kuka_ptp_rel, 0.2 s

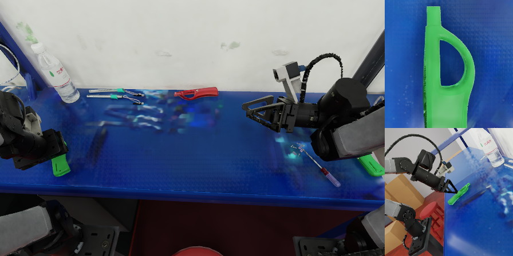R joints 10 99 26 80 -76 42, 270 -96 175, 6 100 3, 82 -3 -56, 69. L joints 30 64 31 -34 2 -1, 208 423 46, 36 17 -92, 50 -87 3, 66. Camera -79 7 555, 61 6 -79, 6 -100 -3

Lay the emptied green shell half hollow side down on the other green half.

R: GRIP(70.2)
L: PTP_REL {A1 -1.11, A2 -4.09, A3 5.16, A4 -8.58, A5 -1.46, A6 -1.07}
L: GRIP(66.3)
